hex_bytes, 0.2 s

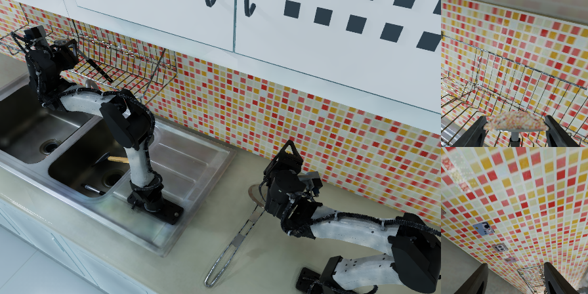R 180 697 617, 23 -4 97, -29 95 11, 59. L -491 566 948, 12 -13 98, 94 -29 -16, 63. Camera 994, 0 74 67, 100 0 0

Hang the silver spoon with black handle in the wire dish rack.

8008008008008008005C875983D8BA7396F78BFC46
